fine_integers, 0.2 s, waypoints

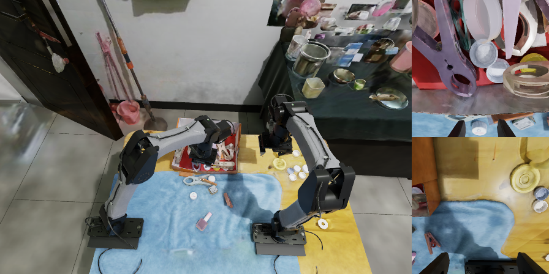R 261 -269 180, -1 0 -100, 0 -100 0, 69. L 248 -6 83, -6 6 -100, -19 -98 -5, 33. Camera -174 -13 923, 55 0 -83, 3 -100 3
26130,-26865,17976,31406,-72,-88,6933,24797,-555,8330,-30727,3001,955,3311

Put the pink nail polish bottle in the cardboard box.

26140,-26863,17983,31407,-72,-83,6958,21735,-1002,9684,-30992,4237,361,3970
